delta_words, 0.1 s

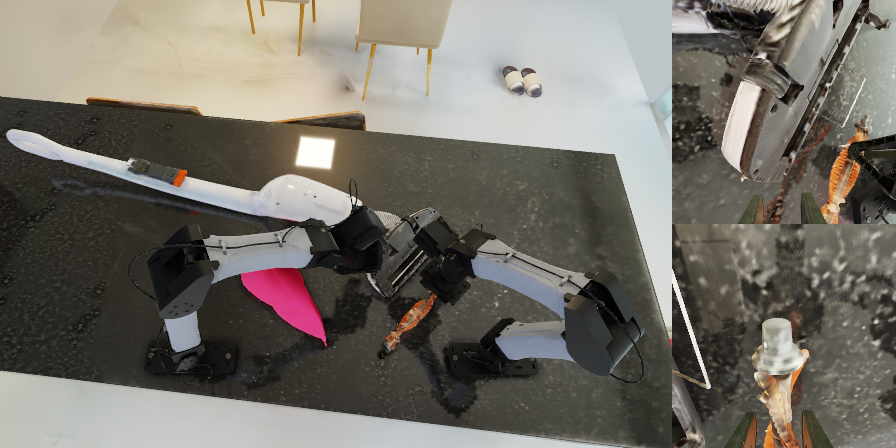R 253 930 345, -3 100 2, 69 4 -72, 28. L 102 863 393, 51 83 23, 86 -49 -16, 23. Camera 989, 1 87 50, 100 -1 0

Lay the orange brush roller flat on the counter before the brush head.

R right 12 down 12 near 9 tipnear 1 tipright 4 close 28 L right 0 tipaway 0 close 1
